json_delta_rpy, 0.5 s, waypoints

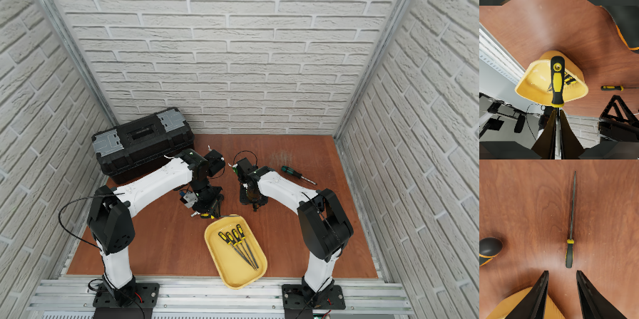R 325 -113 68, 24 0 -97, -3 -100 -1, 39. L 224 17 148, -31 -32 -89, 91 -37 -18, 6. Camera -112 -55 888, 62 -1 -79, 1 -100 1

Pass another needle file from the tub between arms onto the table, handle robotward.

{"right": {"position": {"x": -41.1, "y": 70.3, "z": 68.3}, "rotation": {"roll": 10.2, "pitch": -26.9, "yaw": -11.5}, "grip": 0.43}, "left": {"position": {"x": 107.9, "y": 23.2, "z": 46.7}, "rotation": {"roll": -21.2, "pitch": 16.8, "yaw": 16.6}, "grip": 0.00}}
